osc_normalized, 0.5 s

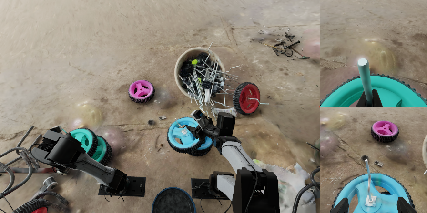R 283 -114 314, 59 63 -51, 75 -65 6, 59. L 236 535 235, 87 26 -42, 31 -95 5, 7. Camera -116 30 1089, 54 2 -84, 3 -100 -1

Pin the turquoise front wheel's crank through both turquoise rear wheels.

[0.000, 0.000, 0.000, 0.000, 0.000, 0.000, -0.27, -0.001, 0.003, 0.000, 0.000, 0.000, 0.000, 1.00]
